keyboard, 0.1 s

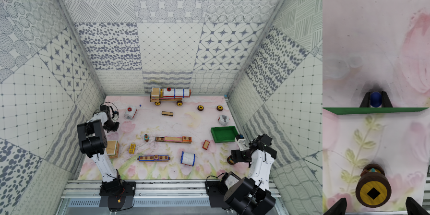R 467 793 262, 5 97 24, 100 -6 2, 76. L -348 877 492, 3 99 17, 99 0 -17, 14. Camera 894, 0 78 63, 100 0 0

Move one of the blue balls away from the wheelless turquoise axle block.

L> x14
